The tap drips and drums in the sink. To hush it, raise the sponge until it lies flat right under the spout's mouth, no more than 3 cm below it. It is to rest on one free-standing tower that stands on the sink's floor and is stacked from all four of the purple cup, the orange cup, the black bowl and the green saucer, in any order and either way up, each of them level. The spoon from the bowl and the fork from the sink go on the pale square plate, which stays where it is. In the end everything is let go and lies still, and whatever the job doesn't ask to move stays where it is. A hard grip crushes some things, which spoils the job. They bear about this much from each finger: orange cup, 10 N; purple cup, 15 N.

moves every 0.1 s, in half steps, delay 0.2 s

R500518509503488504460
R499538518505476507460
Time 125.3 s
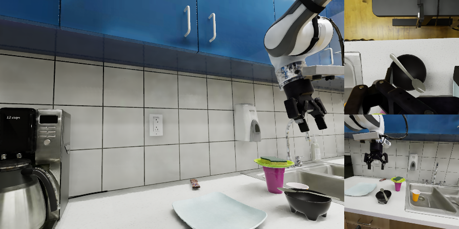C495 R610505375514597481407506463088e615413271

R500558530508462511460
R502572533508454514460
R505578537508450514468
R505578537508448514477
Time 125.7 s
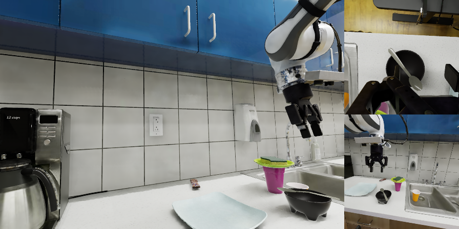C495 R609509377513598485412504453063e616413272

R504578539510448515487
R504574539511448513495
R502554529508462511500
R500548525506464510500
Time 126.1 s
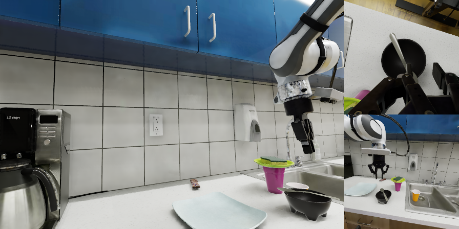C495 R610521382509599491426501433036e616413276

R498542524506468510500
R495540525508470511500
R496534520506476510500
R498530517504478509500
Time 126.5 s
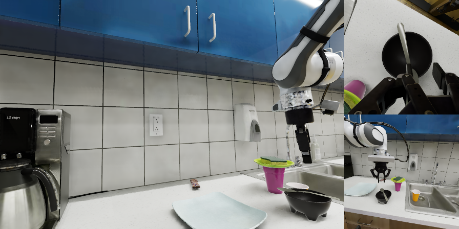C495 R610529386506600496440500420036e616413281

R496524516505482507500
R496522516505484507500
R497520514505484507500
R497520514504486509500
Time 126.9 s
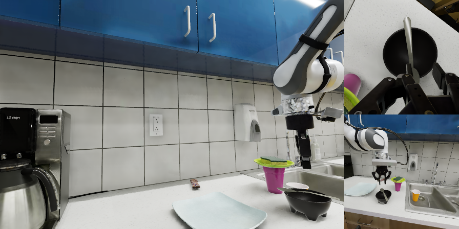C495 R610533388504600497448500415036e616413283

R498520512504486509500
R498516512505488507500
R497512510503492506500
R496506507503494504500
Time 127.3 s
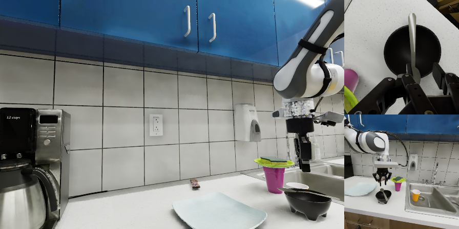C495 R610535389502600498453500412036e616413285

R495504504503496504500
R497502505
R497500505
R498502504
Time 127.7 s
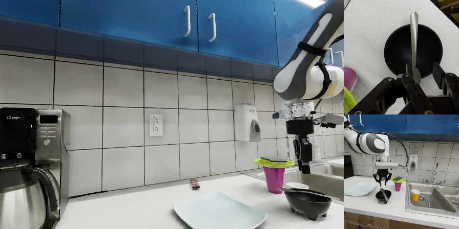C495 R610536390502600499455500411036e615413286

hold
hold
hold
hold
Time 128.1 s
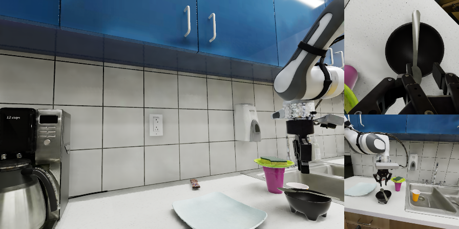C495 R610536390500600500455500410036e616413286

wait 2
R504520500
R511542501
R512558500
R510564499
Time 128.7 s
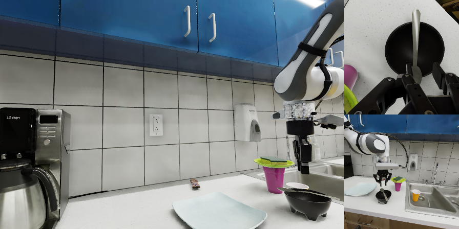C495 R610538390500600500455500410036e615413288

R506556501
R504546502
R503536504
R501522503
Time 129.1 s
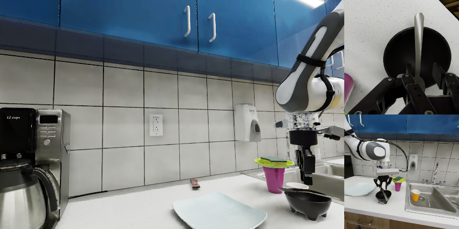C495 R611547390500600500455500411036e614413293

R501518503
R500516500
R500516500
R500520500
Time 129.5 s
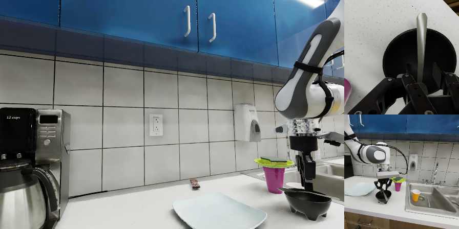C495 R611550390500600500455500411036e612414296

R500520500
R500516500
R500510500
R499504502
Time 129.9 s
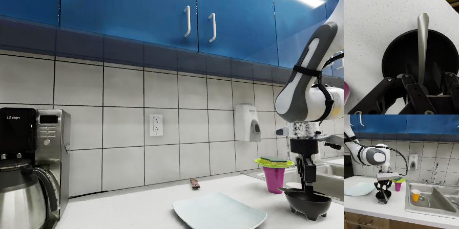C495 R611552390500600500455500411036e612414297

hold
R497500501500500500464
R499500502500500500464
R500500500500500500466
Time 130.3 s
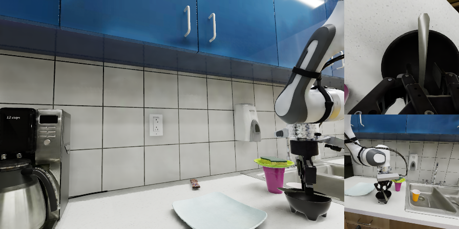C495 R611553390500600500455500411035e611414298

R500500500500500500476
R500500500500500500485
R500500500500500500490
R500500500500500500490
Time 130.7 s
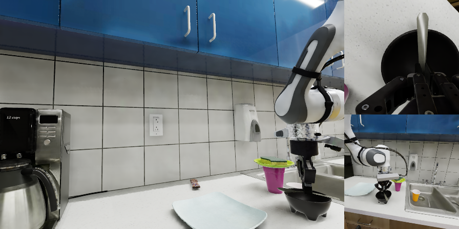C495 R611553390500600500455500411010e611414298

R500500500500500500490
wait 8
R497478501
R496458500500502500490
R466452500500516500490
R437450498500528500490
R441460495498526499490
R429476493496530498490
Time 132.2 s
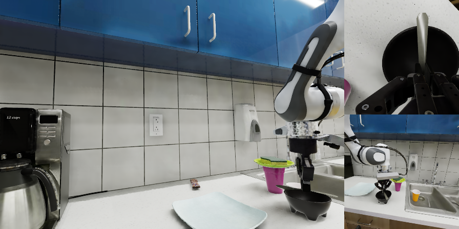C495 R609551391499600501453500412010e612414297

R425488491496538498490
R431494492496536498490
R421498493496540498490
R416502495496544498490
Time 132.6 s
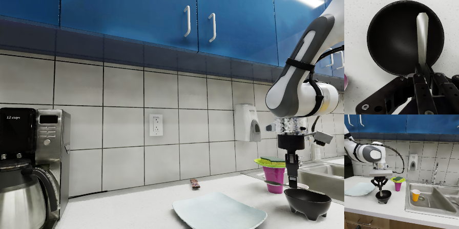C495 R597548390499600502440500420010e611413295

R426502498496540498490
R419506501496542498490
R415506506497544496490
R424506506497540496490
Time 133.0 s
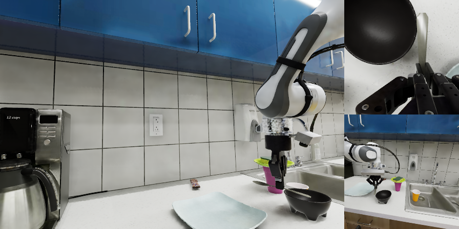C495 R586549389498600501426500432010e608414296

R416508507497542496490
R412508506496544498490
R423508508498540499490
R416508508499542497490
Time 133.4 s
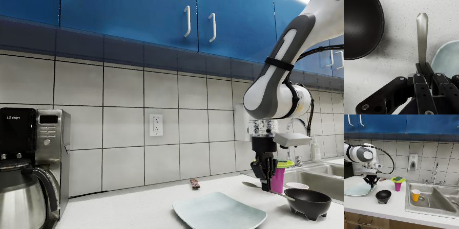C495 R574550389499600501415499447010e605414298

R412510506499544497490
R420508508499540497490
R414510507499542497490
R411510508498544499490
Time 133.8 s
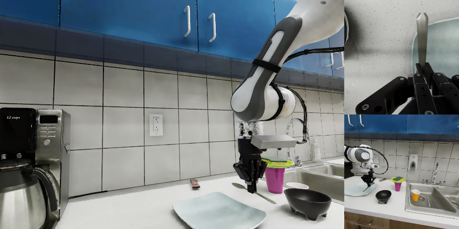C495 R562551388499600501407499464010e601415301

R420510508498540499490
R414510507498542499490
R409510507499544497490
R416508507499540497490
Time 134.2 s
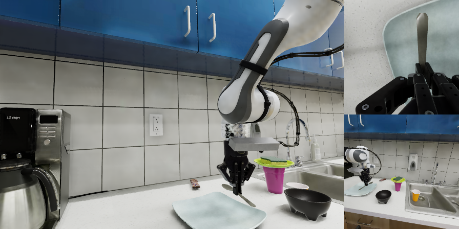C495 R550552388499600501402499481010e596417304

R411510504497542496490
R413510505497542496490
R420510504497540496490
R438524505496532495490
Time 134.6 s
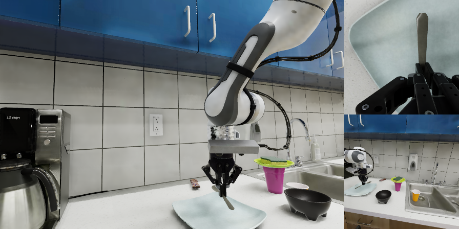C495 R539553388498600501400498497010e592419307

R457534504496524495490
R471540502496518495490
R477538504497516496490
R480528503498512499490
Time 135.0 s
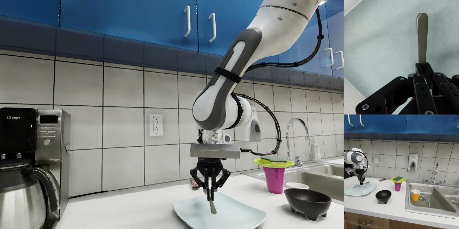C495 R530558388499600501401499511010e586421311

R485522503498510499490
R487518502498508499490
R487516502498508499490
R487518502498506499490
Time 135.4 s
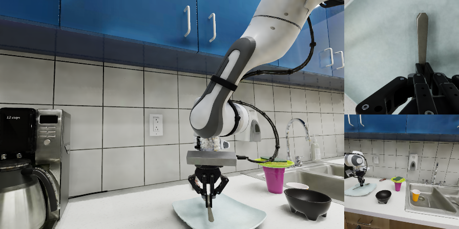C495 R529562389499600500401499513010e584423313

R488520500498506499490
R488518500498506499490
R490512501500506500490
R490506501500506500490
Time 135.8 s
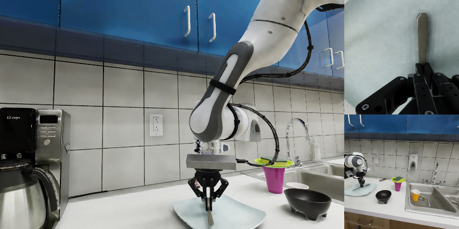C495 R529565389500600500401500514010e583424315

R488500500
R490500501498506499490
R490500501498506499490
R491500500
